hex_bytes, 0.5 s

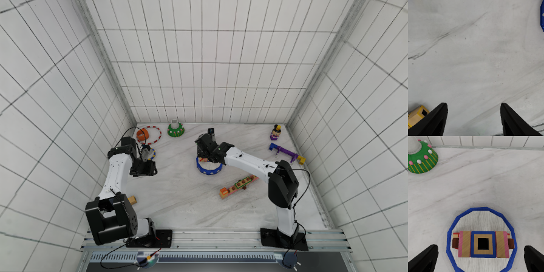R 35 726 527, -4 70 71, 100 1 4, 91. L -263 741 392, 23 95 22, 97 -22 -6, 55. Camera 893, 0 76 65, 100 0 0

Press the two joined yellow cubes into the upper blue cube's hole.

7F97F67F980080080001065869B8AB95A63DBF465C
